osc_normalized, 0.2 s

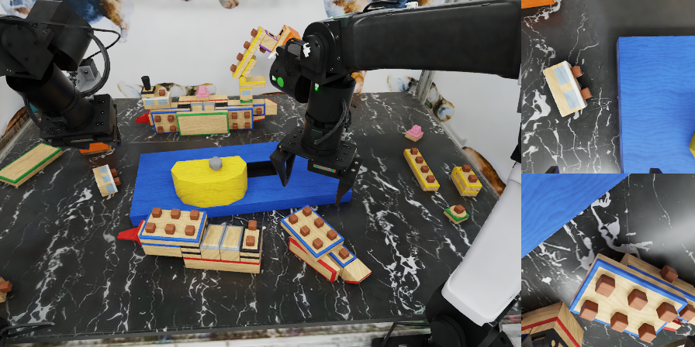R 235 -143 114, -3 7 -100, -51 -86 -4, 89. L 330 217 156, 47 -3 -88, 5 -100 6, 51. Camera -158 -35 505, 74 -4 -67, -6 -100 0

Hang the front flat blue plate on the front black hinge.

[0.006, 0.015, 0.017, -0.004, -0.009, 0.217, -0.94, 0.000, 0.000, 0.000, 0.000, 0.000, 0.000, -0.12]
